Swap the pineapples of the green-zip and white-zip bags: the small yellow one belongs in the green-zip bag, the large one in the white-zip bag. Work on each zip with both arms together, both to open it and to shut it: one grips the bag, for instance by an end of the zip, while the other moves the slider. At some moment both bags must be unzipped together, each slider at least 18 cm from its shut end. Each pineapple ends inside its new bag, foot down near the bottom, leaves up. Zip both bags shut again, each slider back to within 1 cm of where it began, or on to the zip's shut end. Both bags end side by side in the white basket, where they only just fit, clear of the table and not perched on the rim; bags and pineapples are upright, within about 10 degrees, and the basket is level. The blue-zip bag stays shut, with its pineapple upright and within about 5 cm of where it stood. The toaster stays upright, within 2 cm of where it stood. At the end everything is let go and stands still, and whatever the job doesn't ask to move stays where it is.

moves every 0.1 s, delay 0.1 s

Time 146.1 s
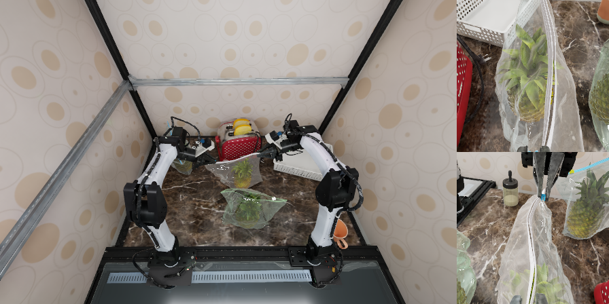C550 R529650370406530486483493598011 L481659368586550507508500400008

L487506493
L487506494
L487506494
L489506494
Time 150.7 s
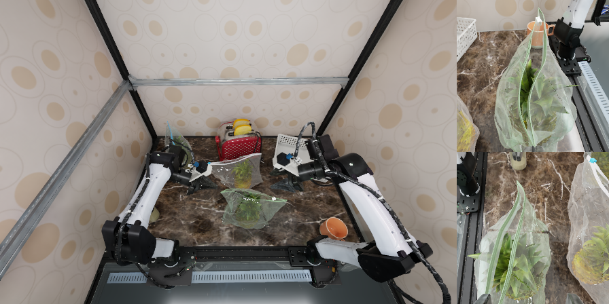C550 R536636328421561509511500599042 L485647329591538487486498401000

R500503484499505493468 L500496498
R501501485500505495488 L500497498
R502500487500505496500
R502500490500505496500
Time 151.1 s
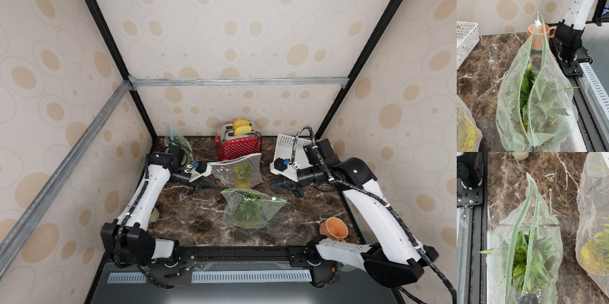C550 R535637323425566510514501599000 L485646328592537488486501401000

R502500491500504497500
R501500492501503497500
R501498492502503498500
R501498492502503498500
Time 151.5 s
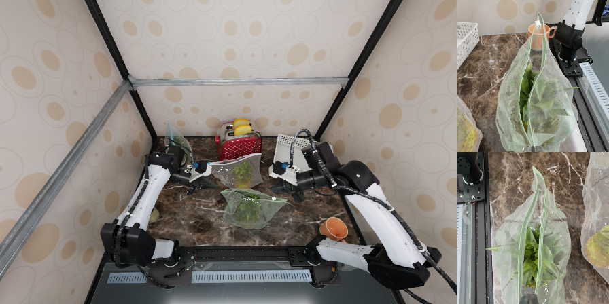C550 R534637320428569510516502599000 L485646328592537488486501401000

R502497496502503499500
R502498499502503500500
R502497500502502500500
R501497500
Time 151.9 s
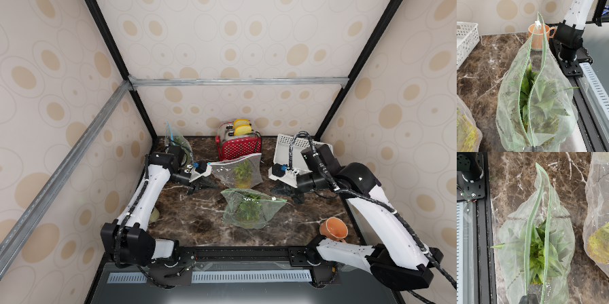C550 R535638318429570511517502598000 L485646328592537488486501401000

R501496499
R501496499503500501500
R501496500503500501500
R500496500
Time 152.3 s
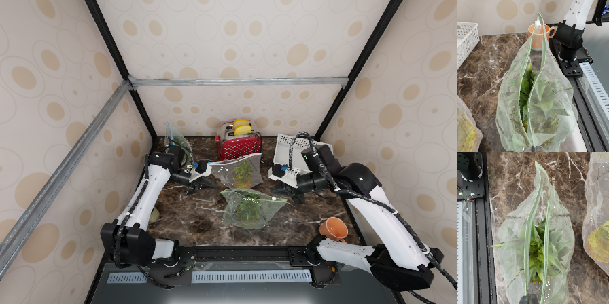C550 R535637318430570511518502598000 L485646328592537488486501401000

R499498501
R499499502
R499499502
R499499502
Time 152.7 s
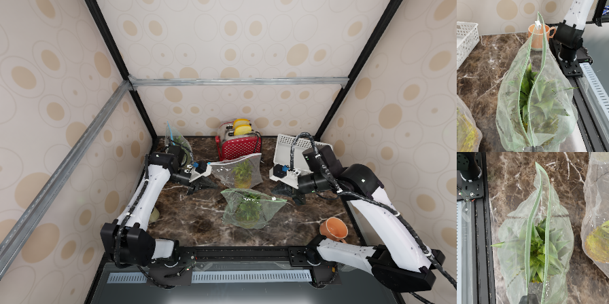C550 R535637318429570512518501598000 L485646328592537488486500401000

R499499502
hold
hold
hold
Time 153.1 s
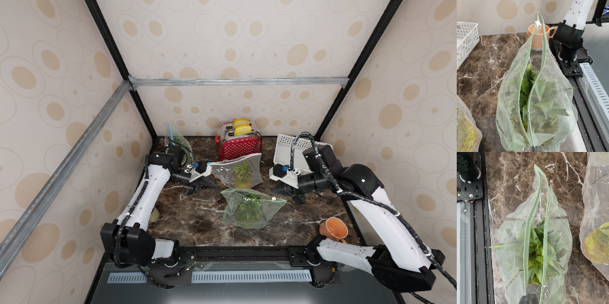C550 R535637318429569513518500598000 L485646328592537488486500401000

hold
R491512503499500496500
R481523505498501492500
R477529507497501491500
R478533511497503490500
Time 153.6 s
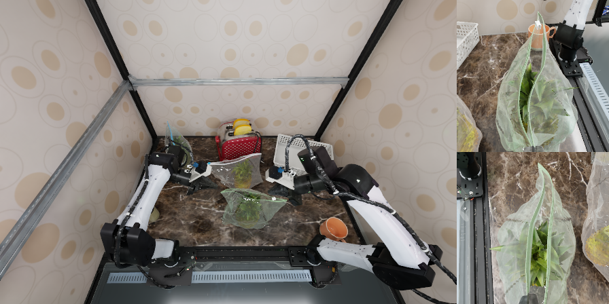C550 R531640318431572511515500599000 L485646328592537488486500401000

R482529512499504492500
R484524509500504494500
R488521508500503496500
R491518507500503498500
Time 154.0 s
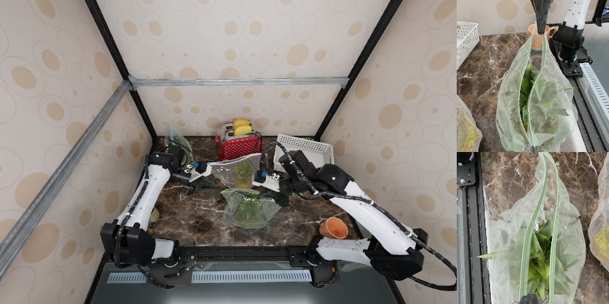C550 R526649320438578510516500599000 L485646328592537488486500401000

R493517505
R495512503
R495509502
R496507502
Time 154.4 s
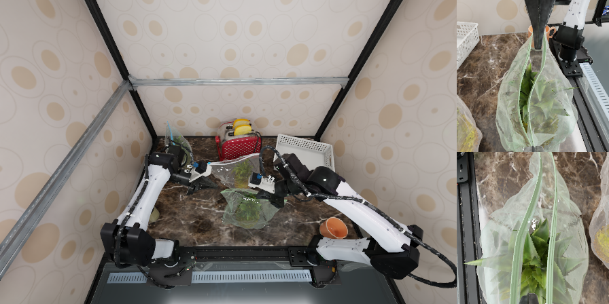C550 R524654321439579511518500598000 L485646328592537488487500401000

R496509501
R496510500
R496510500
R497508500
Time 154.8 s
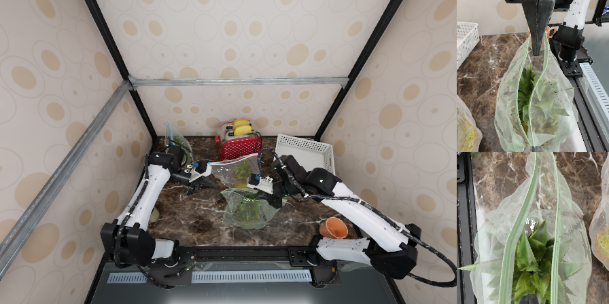C550 R523656321439579511518500598000 L485646328592537488486500401000

R498505500
R499502499
hold
R500501498
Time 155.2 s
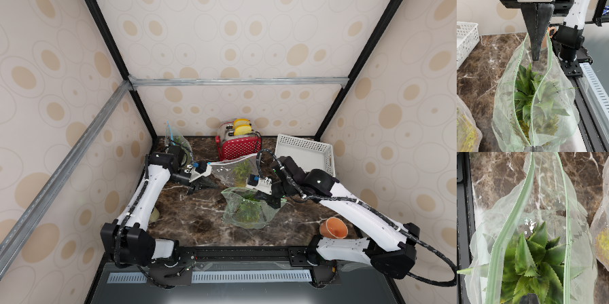C550 R522658322439579511518500598000 L485646328592537488486500401000

R500501498
R500501498
hold
R501500499500500500540
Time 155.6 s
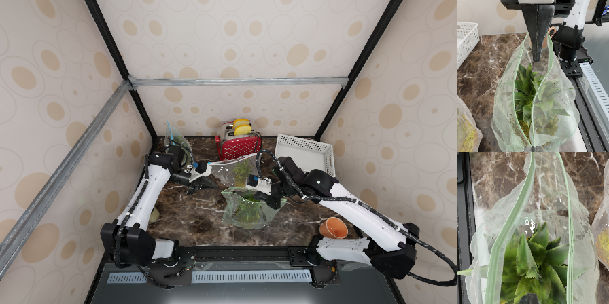C550 R522658322439579511518500598000 L485646328592537488486500401000

R501500500500500500540
R500500500500500500540
R500501500500500500540
R500501500500500500540
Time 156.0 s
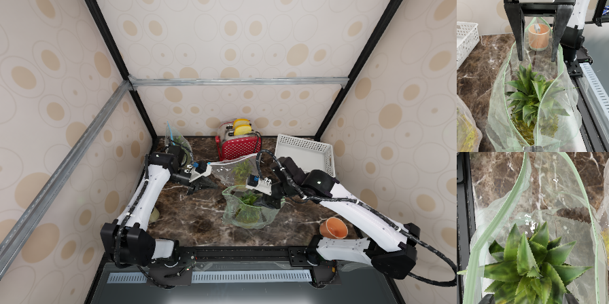C550 R522658321439579511519500598056 L485646328592537488486500401000

R500501500500500500527
R500500500500500500511
hold
hold
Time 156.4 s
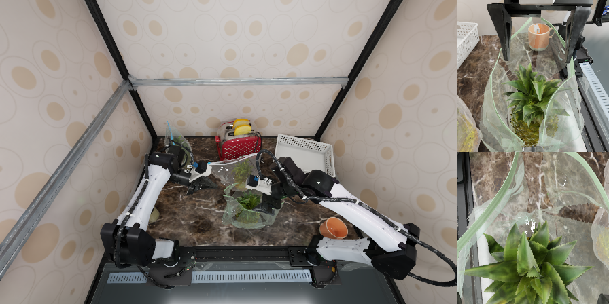C550 R522658321439579511519500598092 L485646328592537488486500401000

hold
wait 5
R498511500499500493490
R496523501497500487490
R495533501496500481494
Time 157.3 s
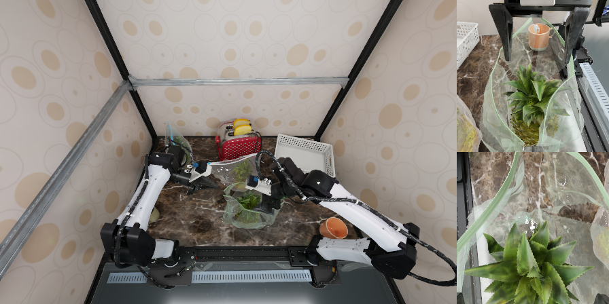C550 R522659321441580511518500598085 L485646328592537488487500401000

R496537503495501477500
R499533503496502478500
R501528503497502480500
R504524502498502483500
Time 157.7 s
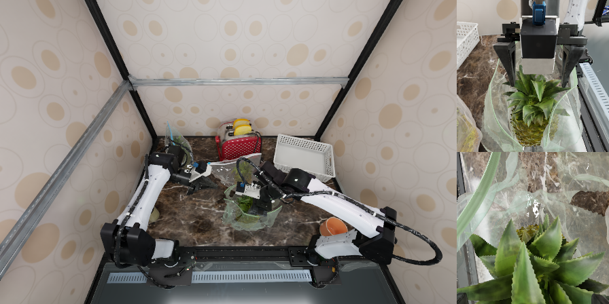C550 R519670321457590507517501599083 L485646328592537488487500401000

R504519501498502488500
R505516501499501492500
R504514501499501495500
R504516500498501496500
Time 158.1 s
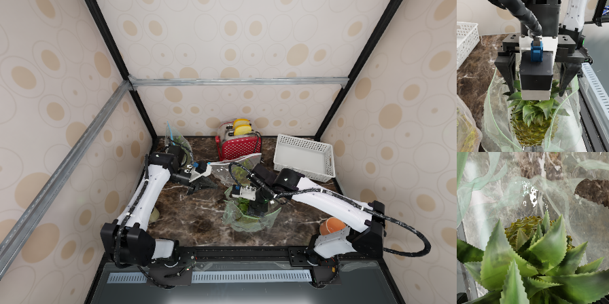C550 R519675322465594507518500598083 L485646328592537488487500401000

R503517499498501496500
R503514499498500496500
R502513500498500496500
R502514499498500497500
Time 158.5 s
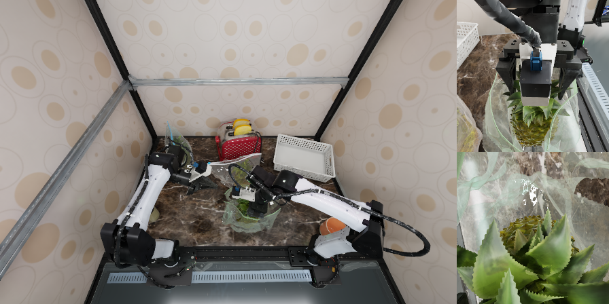C550 R519677322466594506518500598083 L485646328592537488487500401000

R502513499498500496500
R502512499498500496500
R502509499498500496500
R502508499498500496500
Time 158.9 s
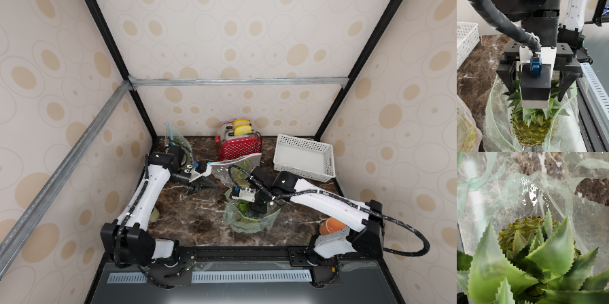C550 R519678322466594506518500598083 L485646328592537488487500401000

R502508499498500496500
R502508499498500497500
R503507499499500497500
R503504499
R503503499
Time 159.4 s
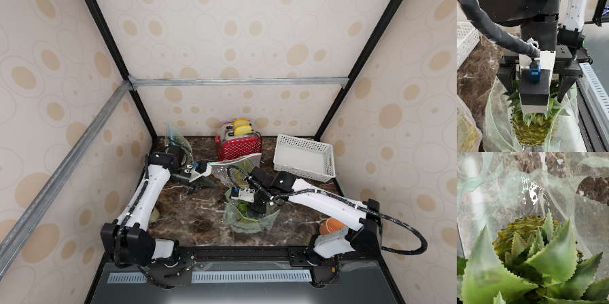C550 R518680322467594506518500598083 L485646328592537488487500401000

R503503499
R503503499
R502502499
R502501499
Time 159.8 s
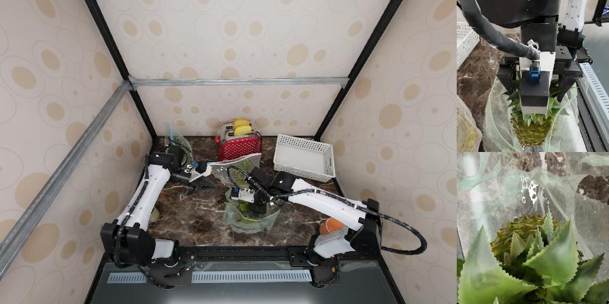C550 R519680322468595506518500598083 L485646328592537488486500401000

hold
hold
R500500499499500500460
R500500500499500500460
R500500500500500500460
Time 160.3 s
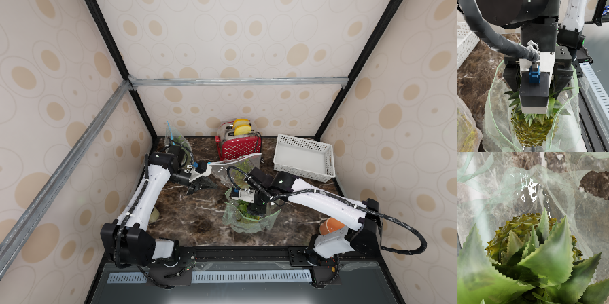C550 R519681322469595506518500598060 L485646328592537488486500401000

R499499500500500500460
R499499500500500500460
R499500500500500500460
hold
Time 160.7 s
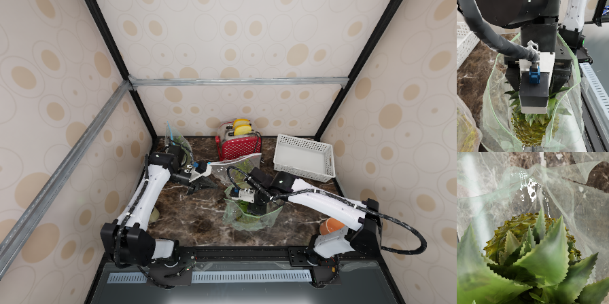C550 R519681322469595506518500598055 L485646328592537488486500401000

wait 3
R500487500500501500490
R500474500500502500490
R501461500500503501490
R499452501501504503490
R499449501502504504490
